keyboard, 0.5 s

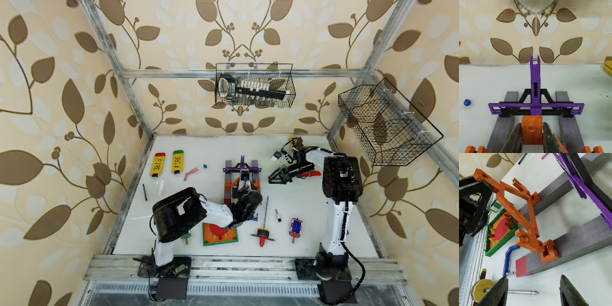R 180 775 477, -89 42 -14, 18 64 74, 48. L 45 722 456, 0 16 99, 100 0 0, 18. Camera 871, -2 77 64, 100 2 0

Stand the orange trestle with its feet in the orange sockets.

L> r1 x18
